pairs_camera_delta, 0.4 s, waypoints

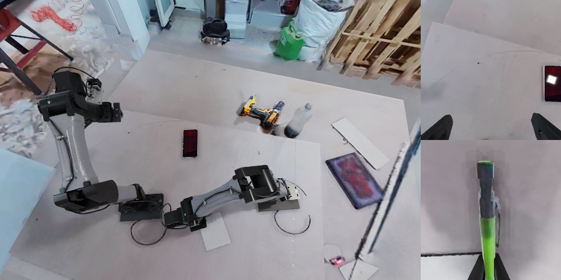R -55 346 829, 4 47 88, -28 -84 46, 11. L -388 -95 713, -4 -3 100, 100 -7 4, 92. Camera 910, -2 -46 -89

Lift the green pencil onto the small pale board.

R: position x=-2 y=-14 z=-15 rotation rx=+0.9 ry=+0.3 rz=+0.7 grip=-11
